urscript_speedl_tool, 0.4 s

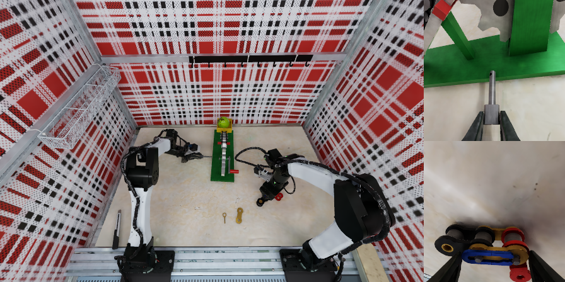R 266 758 310, -5 100 -5, 78 7 63, 75. L -79 759 524, 87 48 7, -6 25 -97, 18. Camera 806, -1 77 64, 100 1 0

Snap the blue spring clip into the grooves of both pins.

speedl(in_tool([0.000, -0.001, 0.001, 0.00, 0.00, 0.00]), a=5) # right
rq_move(54) # right
speedl(in_tool([0.000, 0.000, 0.000, 0.00, 0.00, 0.00]), a=5) # left
rq_move(248) # left
